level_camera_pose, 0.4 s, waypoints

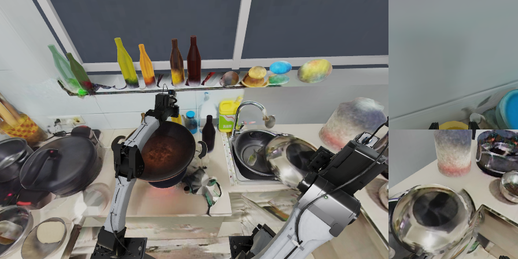R 403 413 252, 69 43 58, 64 -1 -77, 69. L -131 614 765, 25 49 84, 96 0 -29, 25. Camera 812, -2 72 69, 100 3 0
R601603313569543558564499423069 L467653441525549584596500471025

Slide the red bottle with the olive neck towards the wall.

R601603313569543558565499424070 L458648439518547586598499480012
